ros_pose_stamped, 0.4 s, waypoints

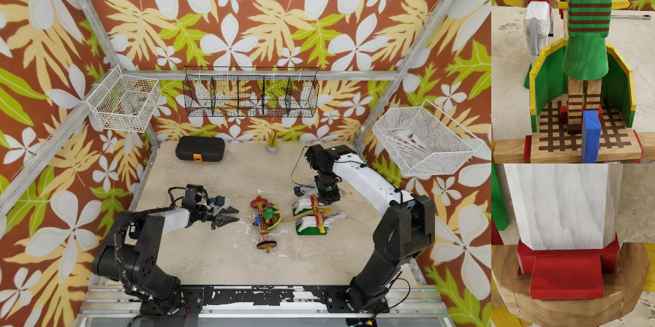R 316 -248 132, -2 -27 -96, 100 -1 -2, 45. L 264 100 89, 4 -95 -30, -100 -4 0, 29. Camera -50 65 799, 63 0 -78, 0 -100 0
right_pose: {position: {x: 0.3161, y: -0.2483, z: 0.1317}, orientation: {x: 0.702, y: 0.699, z: -0.103, w: 0.091}}
right_gripper: {position: 0.0454}
left_pose: {position: {x: 0.2635, y: 0.0996, z: 0.0885}, orientation: {x: 0.584, y: -0.558, z: 0.426, w: 0.408}}
left_gripper: {position: 0.0294}

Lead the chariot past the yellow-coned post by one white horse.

right_pose: {position: {x: 0.3162, y: -0.2522, z: 0.1286}, orientation: {x: 0.703, y: 0.698, z: -0.094, w: 0.093}}
right_gripper: {position: 0.0444}
left_pose: {position: {x: 0.2638, y: 0.0996, z: 0.0887}, orientation: {x: 0.585, y: -0.559, z: 0.425, w: 0.407}}
